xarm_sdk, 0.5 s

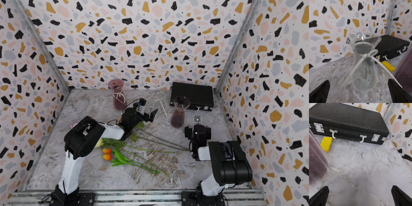R 368 -337 81, 87 -25 -44, -17 -96 21, 98. L 478 -53 138, 80 -59 -10, -59 -81 -1, 97. Camera -132 -60 888, 65 -2 -76, -1 -100 2
right.set_servo_cartesian([367.5, -337.2, 81.3, 154.0, -61.0, 13.1])
right.set_gripper_position(848)
left.set_servo_cartesian([478.1, -52.6, 137.9, -172.7, -84.5, -43.4])
left.set_gripper_position(838)

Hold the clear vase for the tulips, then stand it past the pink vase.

right.set_servo_cartesian([367.6, -337.2, 81.5, 154.0, -61.1, 13.1])
left.set_servo_cartesian([484.9, -66.6, 135.2, -176.7, -85.0, -40.5])
left.set_gripper_position(850)
